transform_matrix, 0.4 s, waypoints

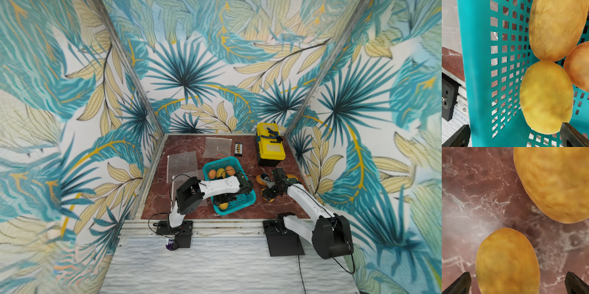R 186 -272 57, 17 9 -98, 50 -87 1, 86. L 125 45 106, -2 40 -92, 36 -85 -38, 83. Camera -107 58 905, 62 -2 -78, -1 -100 2
right matrix: 0.852 0.496 0.169 0.186 0.488 -0.868 0.088 -0.272 0.190 0.007 -0.982 0.057; gripper: 0.086
left matrix: 0.933 0.360 -0.024 0.125 0.340 -0.853 0.396 0.045 0.122 -0.378 -0.918 0.106; gripper: 0.083

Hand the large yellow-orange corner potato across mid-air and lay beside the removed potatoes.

right matrix: 0.851 0.496 0.172 0.181 0.489 -0.868 0.089 -0.274 0.193 0.008 -0.981 0.112
left matrix: 0.927 0.375 0.021 0.140 0.357 -0.896 0.266 0.019 0.119 -0.239 -0.964 0.109; gripper: 0.082
